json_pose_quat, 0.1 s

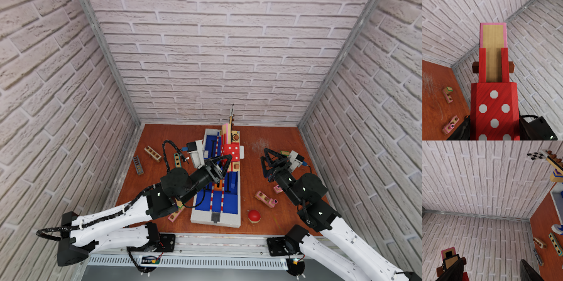R 249 -152 356, 88 46 4, 6 -4 -100, 56. L 196 3 412, 66 -74 10, -49 -34 80, 46. Camera -118 50 890, 63 1 -78, 2 -100 1
{"right": {"position": [0.249, -0.152, 0.356], "rotation": [0.605, -0.604, 0.340, -0.392], "gripper": 0.056}, "left": {"position": [0.196, 0.003, 0.412], "rotation": [0.574, 0.671, 0.032, 0.467], "gripper": 0.046}}

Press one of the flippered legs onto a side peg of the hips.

{"right": {"position": [0.292, -0.193, 0.311], "rotation": [0.452, -0.690, 0.436, -0.360]}, "left": {"position": [0.193, 0.000, 0.400], "rotation": [0.564, 0.688, 0.020, 0.457], "gripper": 0.000}}
